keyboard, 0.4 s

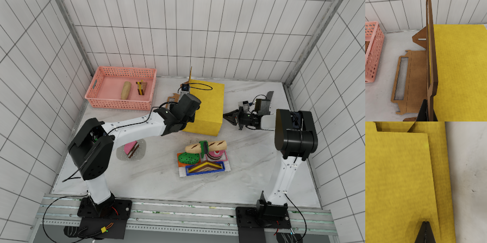R 212 803 577, -81 40 43, 34 92 -20, 0. L 12 682 539, 12 57 82, 99 1 -16, 2. Camera 856, 1 83 56, 100 -1 0

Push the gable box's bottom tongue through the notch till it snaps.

R> a17 r8 w7 i1 L> d7 s1 x2
